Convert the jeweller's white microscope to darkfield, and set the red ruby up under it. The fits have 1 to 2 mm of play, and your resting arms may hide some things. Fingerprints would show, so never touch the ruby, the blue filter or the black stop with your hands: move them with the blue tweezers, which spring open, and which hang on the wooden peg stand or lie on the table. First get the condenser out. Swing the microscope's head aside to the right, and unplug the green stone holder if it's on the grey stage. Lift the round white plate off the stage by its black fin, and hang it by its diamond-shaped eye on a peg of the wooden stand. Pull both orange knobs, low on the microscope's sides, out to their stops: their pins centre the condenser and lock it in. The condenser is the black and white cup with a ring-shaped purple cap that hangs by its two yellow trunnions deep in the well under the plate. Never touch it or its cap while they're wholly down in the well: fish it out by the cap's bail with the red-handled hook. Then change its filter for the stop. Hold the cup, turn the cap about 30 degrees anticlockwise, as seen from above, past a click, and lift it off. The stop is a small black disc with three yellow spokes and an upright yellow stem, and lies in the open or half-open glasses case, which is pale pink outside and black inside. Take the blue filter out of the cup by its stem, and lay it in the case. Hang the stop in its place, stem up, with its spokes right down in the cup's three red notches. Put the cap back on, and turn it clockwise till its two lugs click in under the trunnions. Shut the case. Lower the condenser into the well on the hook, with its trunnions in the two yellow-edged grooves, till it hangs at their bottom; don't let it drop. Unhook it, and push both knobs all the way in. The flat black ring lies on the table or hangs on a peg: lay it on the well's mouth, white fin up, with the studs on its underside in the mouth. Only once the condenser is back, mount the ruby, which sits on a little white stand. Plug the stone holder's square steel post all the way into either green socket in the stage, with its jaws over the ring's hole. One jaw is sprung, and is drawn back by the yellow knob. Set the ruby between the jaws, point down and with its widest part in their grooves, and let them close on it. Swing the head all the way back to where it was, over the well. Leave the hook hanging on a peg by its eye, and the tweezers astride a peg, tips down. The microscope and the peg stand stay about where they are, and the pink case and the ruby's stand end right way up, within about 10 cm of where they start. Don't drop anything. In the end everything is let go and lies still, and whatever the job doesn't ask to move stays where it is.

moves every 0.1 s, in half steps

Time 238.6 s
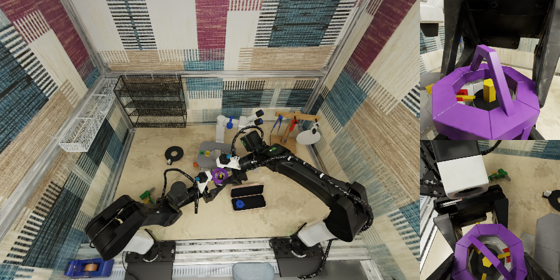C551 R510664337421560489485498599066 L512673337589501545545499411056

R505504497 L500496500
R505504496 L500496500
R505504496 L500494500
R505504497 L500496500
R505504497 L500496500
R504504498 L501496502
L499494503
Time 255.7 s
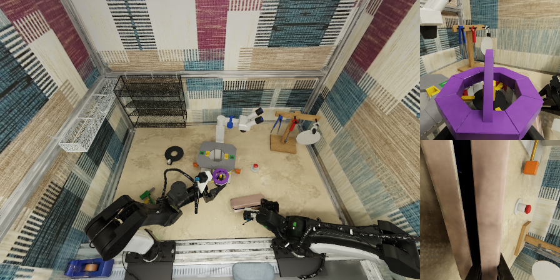C551 R562708328493559581492419558015 L512672337589500545545500411056

R501492506505504502500
R501496502503502501520
R499502498500498500520
R499502498497498499513
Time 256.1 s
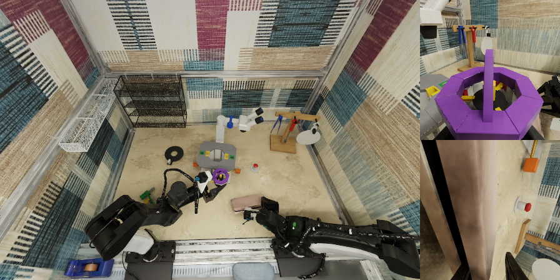C551 R562709328494558581493419558034 L512672337589500545545500411056

hold
R496484487501498502500
R495470476
R497448470
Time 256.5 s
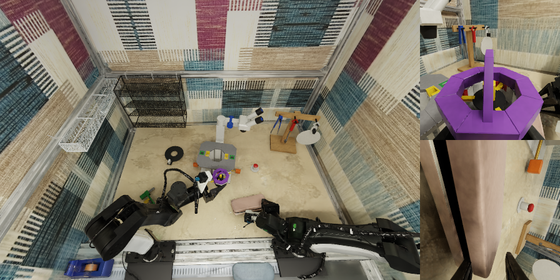C551 R562709326493559581491419558034 L512672337589500545545500411056

R499428476504504503500
R506410479504506503500
R514408482501508497500
R523436489499506494500
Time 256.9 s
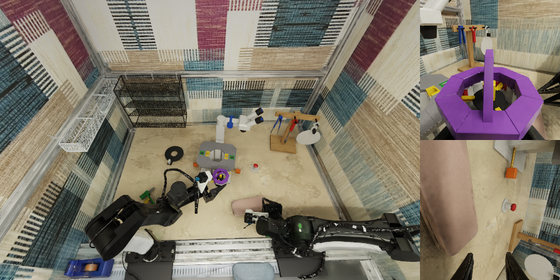C551 R559696322490557582496418557034 L512672337589500545545500411056

R526466494500506491500
R525490497499502489500
R516492497500500491500
R508490498
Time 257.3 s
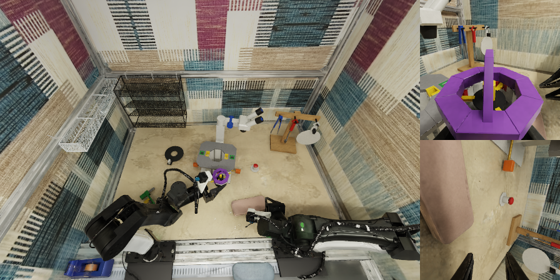C551 R562694322493557582495418557034 L512672337589500545545500411056

R504490498
R502488499
R497490499
R498492501
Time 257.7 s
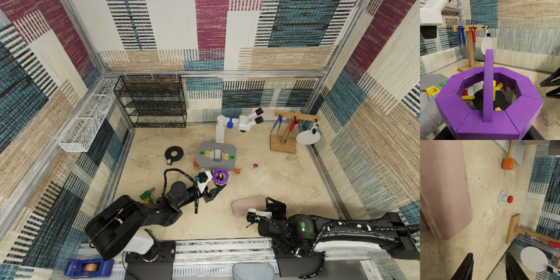C551 R563693322494557582494418557034 L512672337589500545545500411056

hold
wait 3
R497508504496510511500
R495516509494522523500
R490522512490530534500
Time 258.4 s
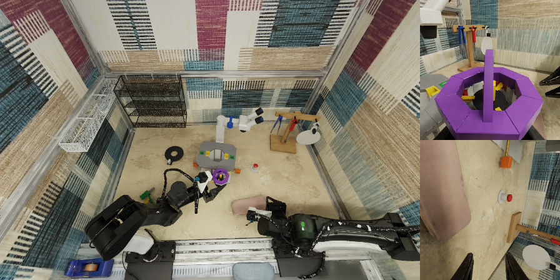C551 R563693323496557582501418557034 L512672337589500545545500411056

R486530511486534540500
R481534507485532543500
R480536505483530544500
R483534506484526541500
